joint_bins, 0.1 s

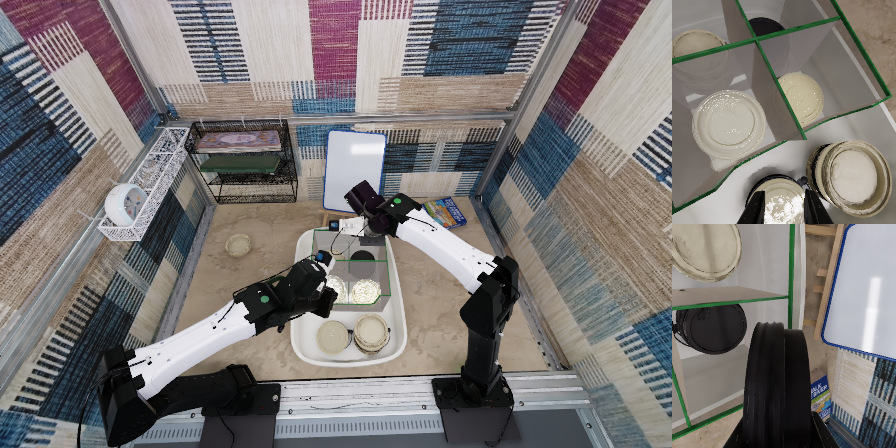R joints 41 108 110 -64 20 -52, 387 -53 234, 55 3 -84, 84 -5 54, 27. L joints -52 63 52 -36 -5 -25, 206 64 193, 46 -48 -75, -49 -84 24, 25. Camera -138 43 891, 64 0 -77, -3 -100 -2

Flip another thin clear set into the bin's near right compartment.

128 128 127 129 128 128 37 126 131 128 124 128 128 72
